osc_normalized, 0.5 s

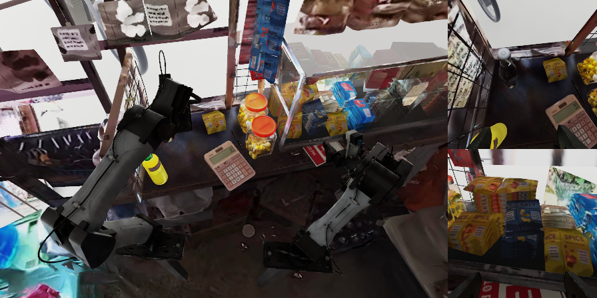R 402 -377 77, 91 39 -14, 39 -92 3, 81. L 296 172 297, 68 15 -72, 20 -98 -1, 64. Camera -168 -7 919, 51 3 -86, 8 -100 1

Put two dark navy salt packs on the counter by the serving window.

[0.334, 0.099, -0.081, 0.007, -0.015, 0.001, -0.73, 0.000, 0.000, 0.000, 0.000, 0.000, 0.000, -0.40]
